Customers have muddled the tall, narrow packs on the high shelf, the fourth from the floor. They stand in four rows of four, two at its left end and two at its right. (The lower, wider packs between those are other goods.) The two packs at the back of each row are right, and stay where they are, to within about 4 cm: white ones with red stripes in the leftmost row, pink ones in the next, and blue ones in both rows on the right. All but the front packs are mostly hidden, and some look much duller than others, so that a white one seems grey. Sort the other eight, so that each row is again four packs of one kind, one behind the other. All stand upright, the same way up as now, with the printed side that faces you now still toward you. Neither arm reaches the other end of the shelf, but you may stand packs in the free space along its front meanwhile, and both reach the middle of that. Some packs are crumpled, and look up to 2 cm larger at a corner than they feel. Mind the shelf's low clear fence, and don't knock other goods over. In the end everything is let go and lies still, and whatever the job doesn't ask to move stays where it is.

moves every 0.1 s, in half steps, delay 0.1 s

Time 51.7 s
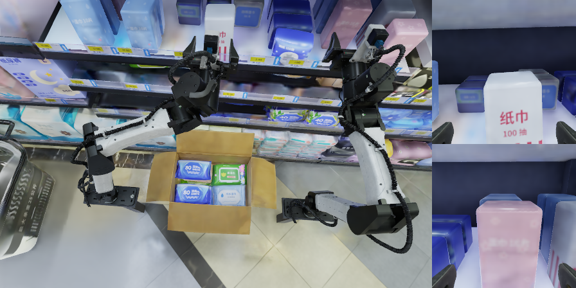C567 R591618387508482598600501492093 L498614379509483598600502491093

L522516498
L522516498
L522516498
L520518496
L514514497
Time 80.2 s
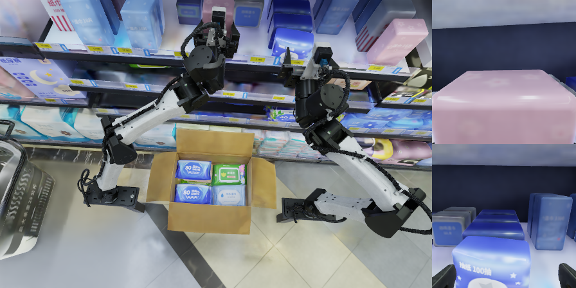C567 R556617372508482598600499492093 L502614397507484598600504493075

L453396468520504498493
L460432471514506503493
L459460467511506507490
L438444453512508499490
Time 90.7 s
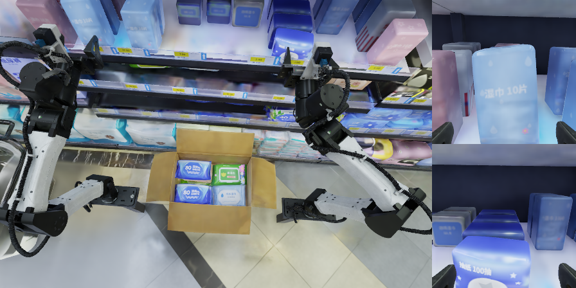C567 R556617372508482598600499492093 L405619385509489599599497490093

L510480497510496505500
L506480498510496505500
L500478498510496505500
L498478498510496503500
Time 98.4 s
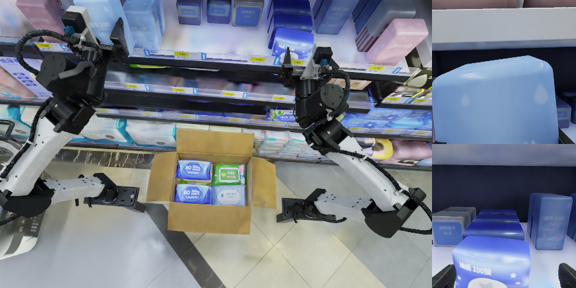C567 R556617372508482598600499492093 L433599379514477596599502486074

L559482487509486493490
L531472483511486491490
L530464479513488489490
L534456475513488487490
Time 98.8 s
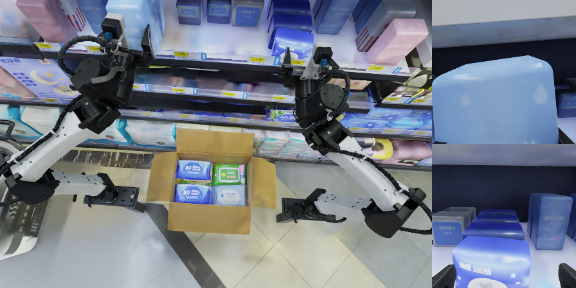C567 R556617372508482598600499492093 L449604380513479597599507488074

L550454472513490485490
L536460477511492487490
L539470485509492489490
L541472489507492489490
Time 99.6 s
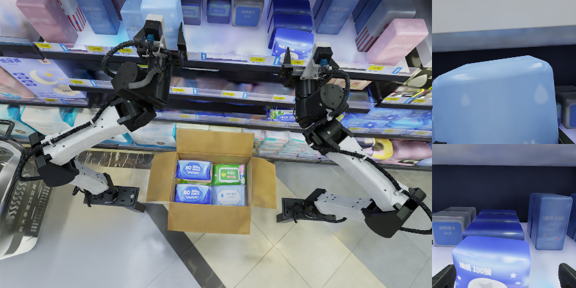C567 R556617372508482598600499492093 L470602380510475596600505491074

L563478533505498494490
L565482535506498496490
L565482537
L544482522
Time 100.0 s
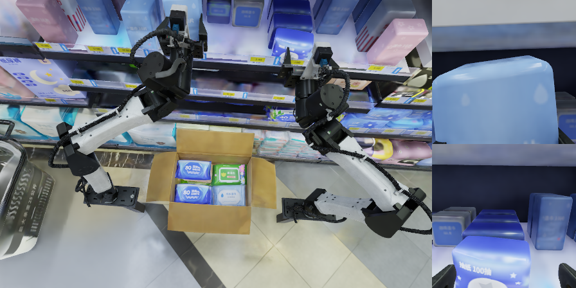C567 R556617372508482598600499492093 L481602386508474596600503492074

L544492524
L551500530
L548500528500500502490
L550532528493500507490
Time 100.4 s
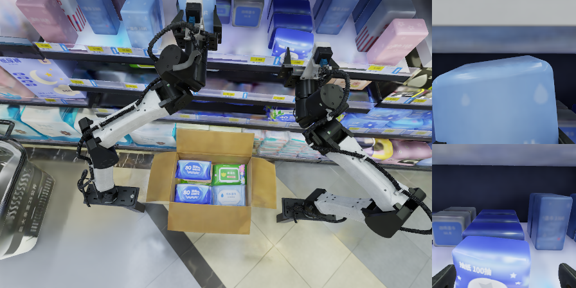C567 R556617372508482598600499492093 L491600391507471595600498492074

L546556522485502509490
L535550515487500507490
L529548510486500505490
L522540504488500501490
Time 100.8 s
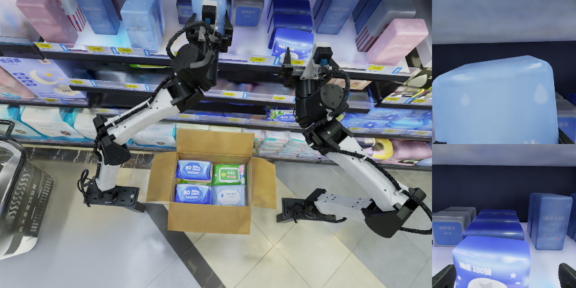C567 R556617372508482598600499492093 L498607396508476597600502492074

L518534501490500499490
L516530499490500499490
L514528499492500499490
L512522499494500500490
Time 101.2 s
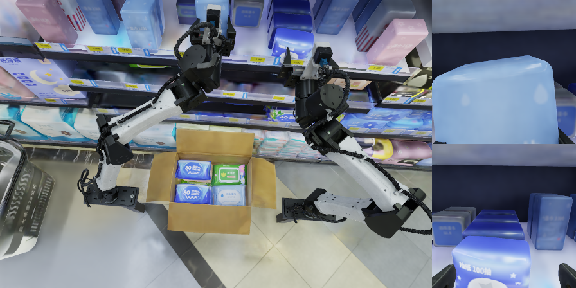C567 R556617372508482598600499492093 L499612397508480598600502493074

L514520497
L514522497494500500490
L516526497
L518530497494500502490
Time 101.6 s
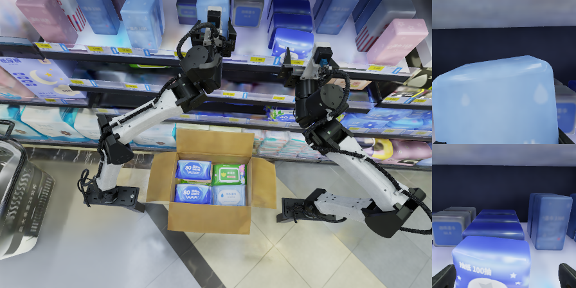C567 R556617372508482598600499492093 L500614398507482598600501493074

L518528497
L518524495
L516522495
L515520493
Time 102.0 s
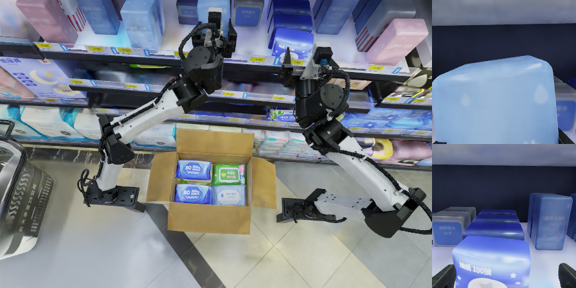C567 R556617372508482598600499492093 L500615398507483598600500493074

L515520493
L513518493
L515520493
L514518495
L512516495
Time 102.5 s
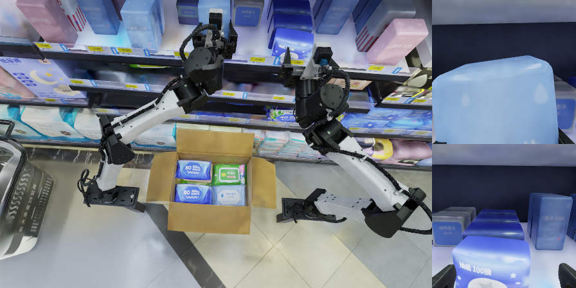C567 R556617372508482598600499492093 L501616398507483598600501493074

L506510498
hold
hold
hold
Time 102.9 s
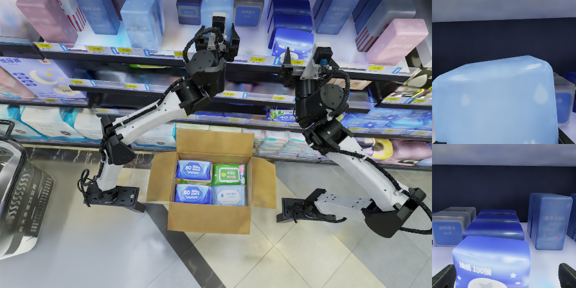C567 R556617372508482598600499492093 L502618397508484598600502492074

L496500498500500500522
L494498497500500500522
L494498497500500500515
L492492497
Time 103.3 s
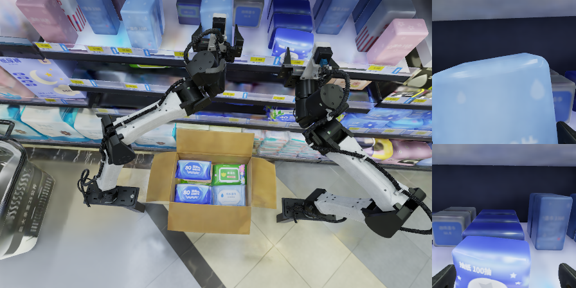C567 R556617372508482598600499492093 L503619397508485598600502492093

L490488495
L490486495
L490486495
L490486495
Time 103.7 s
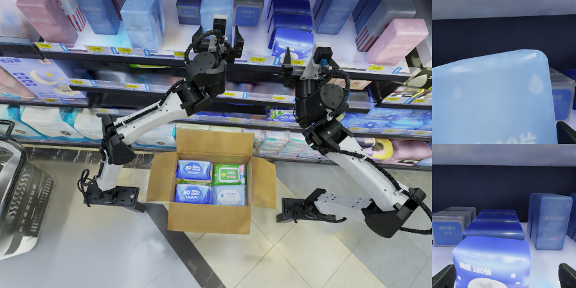C567 R556617372508482598600499492093 L503620398508485599600502492093

L485484485
L480484476
L479480464
L478472454
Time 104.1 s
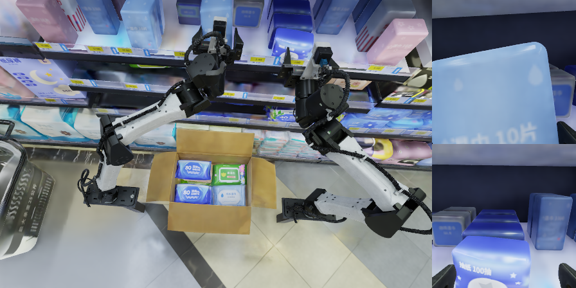C567 R556617372508482598600499492093 L502621396509486599600504492093

R486498501 L477468446
R472498500 L477470442
R450498504 L475474440
R434490501 L473476440
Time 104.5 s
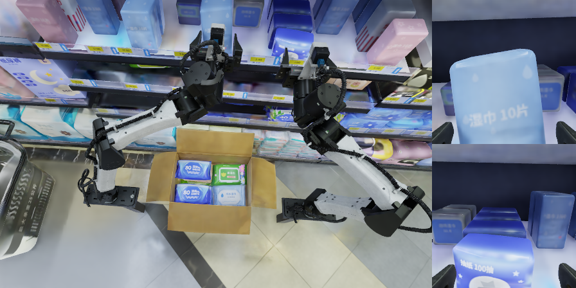C567 R554619373508484598600498492093 L502619388510485598600502490093

R424478500506500505500 L446480456
R424472498508504505500 L420482474500494500500
R450468496509504507500 L421480490500494500500
R455470496509506507500 L416476499502494496500
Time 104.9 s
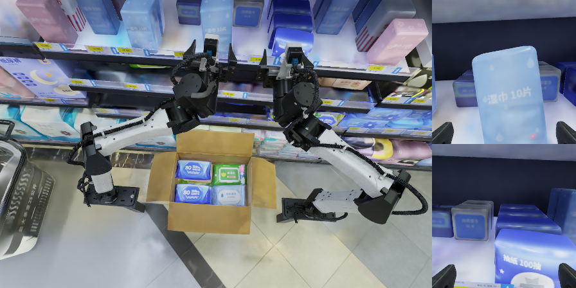C567 R540621374505485599600496494093 L497619380511486598599504490093

R457470495507506507500 L408482509502494496500
R442470497507504507500 L403498516
R434478497504502504500 L401494516
R434484499 L407490512
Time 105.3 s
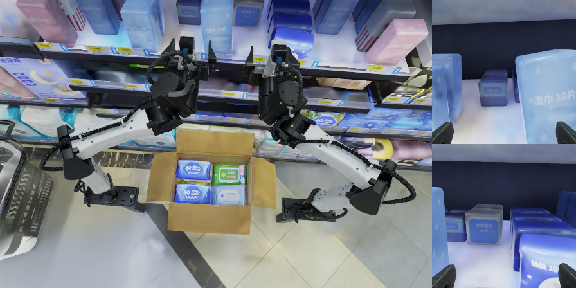C567 R531619375507483598600498493093 L482617380506486599600502494093

R436484499504504504500 L411490511
R458482497504504504500 L447496508502506502500
R458482497504504504500 L451504512500508506500
R452482498 L449512514499508508500
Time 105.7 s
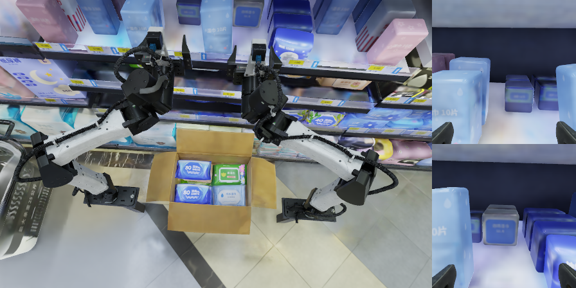C567 R521619375507483598600497492093 L466614381504483598600497495093

R436480497 L431516518497506510500
R450490496 L449506512497506508500
R450494498 L448502508498508506500
R450490498 L447508510497508506500
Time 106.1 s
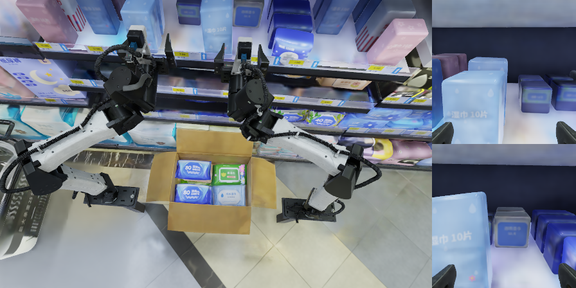C567 R513618376508482598600499492093 L456615383504483598600499496093

R436486499 L431520516495506508500
R450492496 L453514512495506508500
R450498498 L453512510497508506500
R450496498 L451514512497510506500
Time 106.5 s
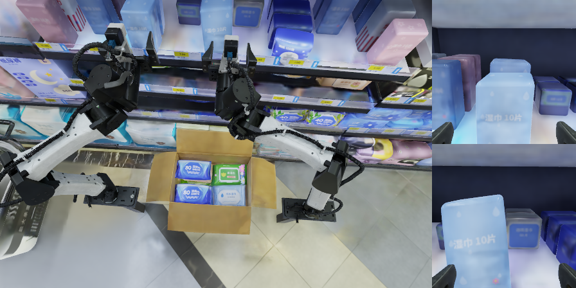C567 R505618377509482598600499491093 L444614384504482598600498496093

R440492499 L431520518495508508500
R450500496 L423514514495508506500
R468506497 L427510510495510506500
R486506497 L431514512495512506500
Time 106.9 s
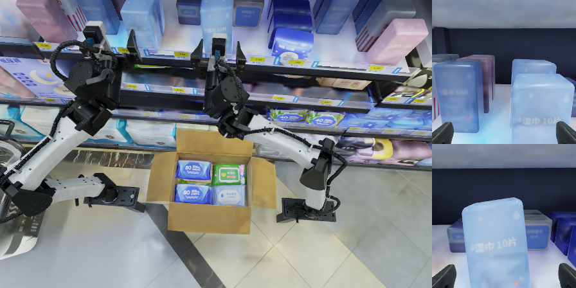C567 R498617377509481598600501491093 L430614386502482598600498497093

R492500497 L435520519493512507500
R490500497 L438524527493514507500
R490500497 L442524531490514505500
R490502497 L470522523492516505500
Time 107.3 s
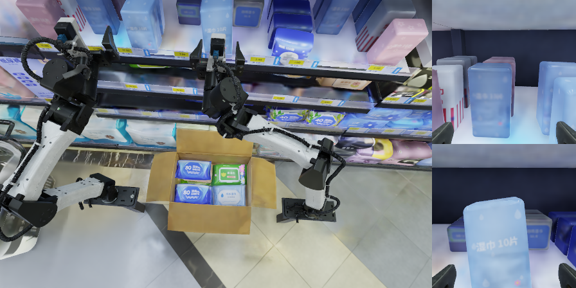C567 R498617377510481598600500490093 L416614388501481598600499499093

R492506499 L484518527492516503500
R496504500 L489514533494514502500
L485512537494510502500
L492512547494508502500
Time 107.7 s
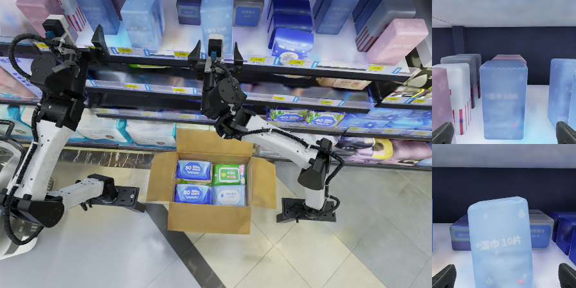C567 R497617376509481598600500491093 L409615391504483598600499495093

L504506546496508500500
L507494540500508500500
L502482530
L500474526506502500500
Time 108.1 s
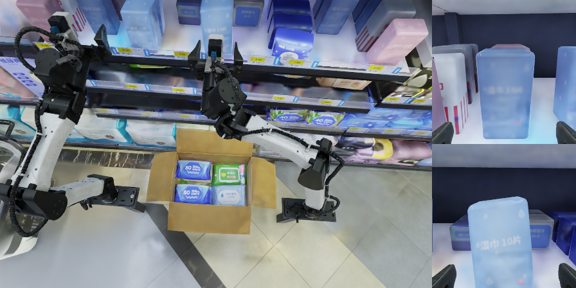C567 R497617376509481598600500491093 L408620397507488599600500493093

L498472524508502499500
L498474526508502499500
L498476526508502499500
L498474520508500499500
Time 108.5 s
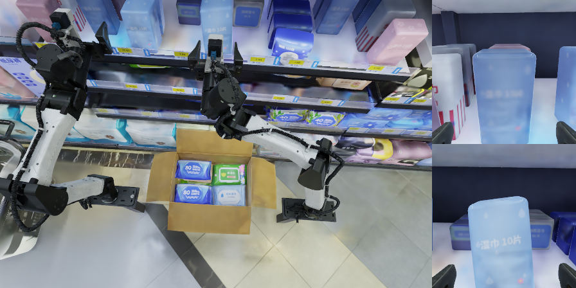C567 R497617376509481598600499491093 L408620400508489599600500492093

L497472514508500499500
L497472508508500499500
L497472508508500499500
L497474508508500499500
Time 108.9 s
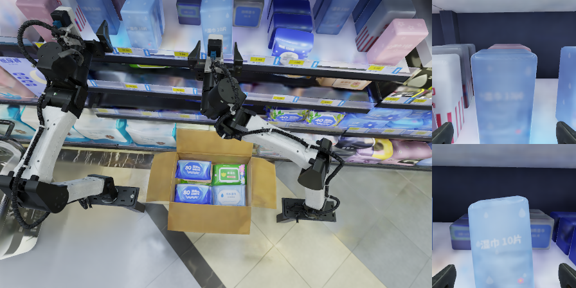C567 R497617376509481598600499491093 L408620401508489599600500492093

L497474508508500499500
L497480506506500500500
L496488504
L498496502
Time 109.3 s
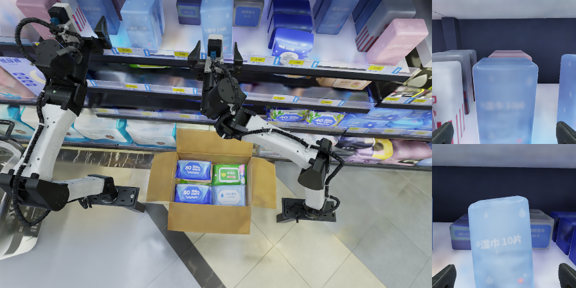C567 R497617376509481598600499491093 L408617402507486599600500493093

hold
hold
hold
R499502516 L503506516
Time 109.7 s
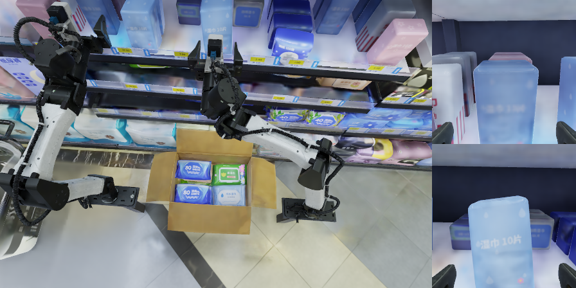C567 R497617376509481598600499491093 L408616402508485599600500492093

R498506530 L504508528
R498506546 L506506544
R499508558 L504504550
R498506548 L503496532
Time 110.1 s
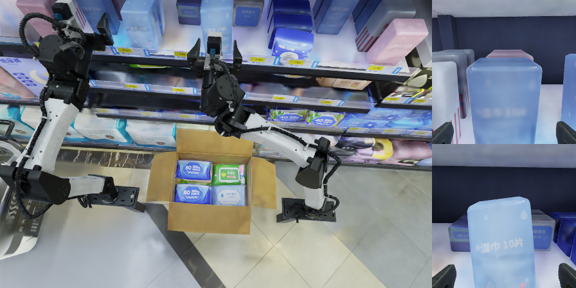C567 R497617379510482598599499490093 L409618407508486599600500492093

R494504527 L499494512
R489502509500492500500 L500490498
R488500505502492502500 L500488496
R490498505502494502500 L500490496
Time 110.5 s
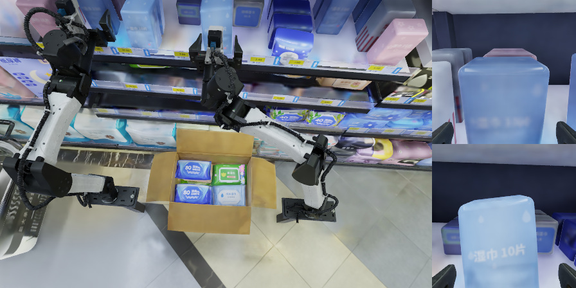C567 R497618384510482598599497489093 L409619411508487599600500492093

R492498503502494504500 L500494496
R496498502 L501496508
R496500504 L501496518
R499502514 L503498534
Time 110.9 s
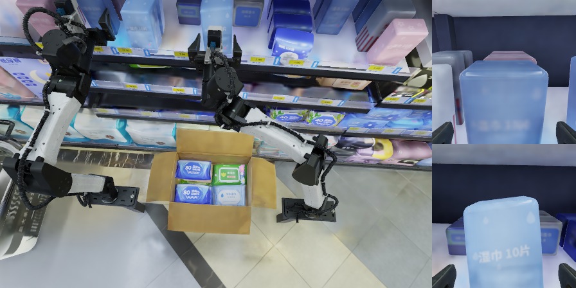C567 R496618384508482598600499492093 L409617411508485599600500492093

R502502524 L502504546
R505502536 L502510550
R505504538 L502510544
R503506534 L503506536
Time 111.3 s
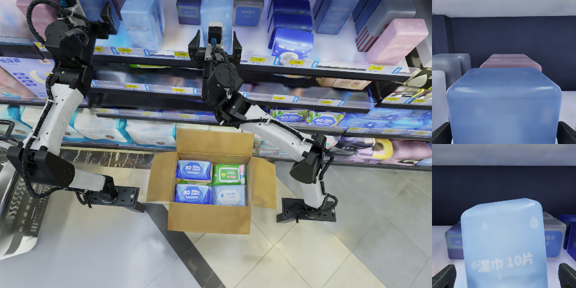C567 R496617387508481598600500492093 L409617418507485599600500492093

R500506522 L502502522
R497504518 L501502512
R499504516 L500504506
R502502520 L500504504
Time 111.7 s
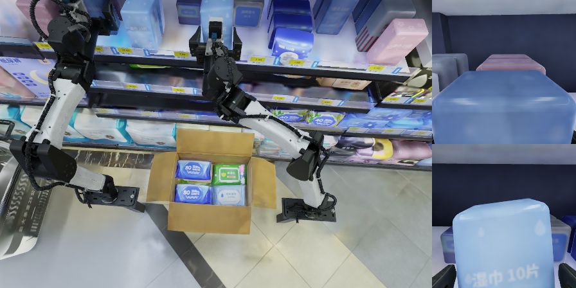C567 R496617391507481598600500492093 L410617421508485599600500492093

R504504522 L500504504
R504504522 L500506504
R503506518 L500506504
R501506510 L500506504
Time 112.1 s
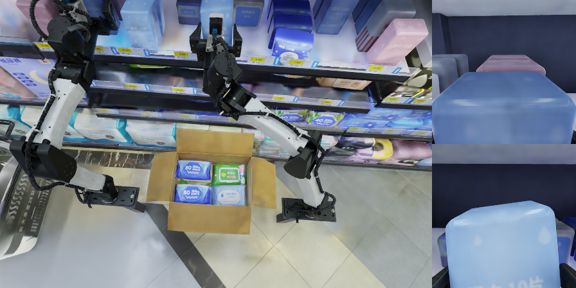C567 R497617394507481598600500492093 L410617421508485599600500492093

R500504506 L500504504
R500504504
R502502502
R502502502
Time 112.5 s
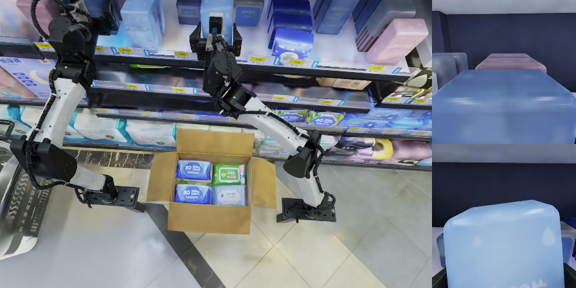C567 R497618395507482598600499493093 L410617421508485599600500492093

R502502502
R502502502
R504502502
R504500502
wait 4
R502498498500502500493 L500502500500500500493
R502498498500502500493 L500500498500500500493
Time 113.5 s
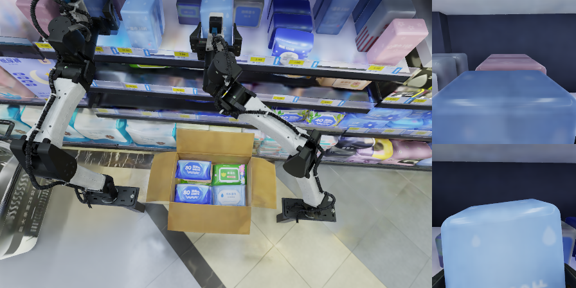C567 R497618395507482598600499493092 L410617421508485599600500492092

R502496496500502500486 L500500498500500500486
R502496496500502500486 L500498496500500500486
R509480493502502500486 L499480492502500500486
R519464492504500500486 L499460488506500500486
